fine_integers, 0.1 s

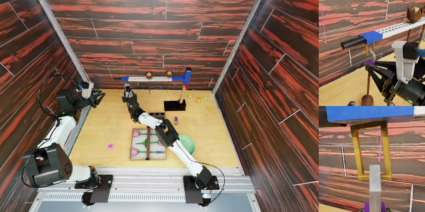R 561 175 215, 93 33 18, 34 -94 -2, 18. L 419 287 312, 78 -60 -14, -61 -79 0, 29. Camera -112 -47 859, 63 -2 -78, 0 -100 2
56115,17521,21497,-18240,-2955,-21904,1764,41903,28734,31195,19836,-6754,17269,2914

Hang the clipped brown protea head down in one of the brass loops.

55575,18055,21541,-18634,-3243,-21685,0,41899,28732,31215,19831,-6752,17267,2984
